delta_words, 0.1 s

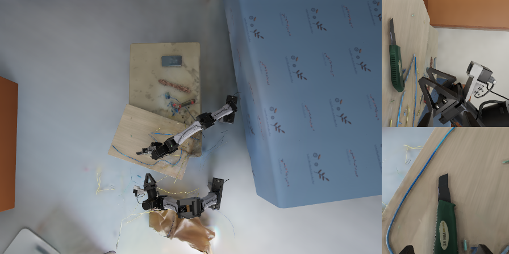R -267 1408 35, -69 72 -6, -8 1 100, 62. L -274 1355 -122, -27 8 96, -6 -100 7, 31. Camera 1496, 0 99 14, 100 0 0

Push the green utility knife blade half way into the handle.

R right 18 up 20 away 3 tipaway 1 tipright 1 close 1 L tipaway 0 close 1
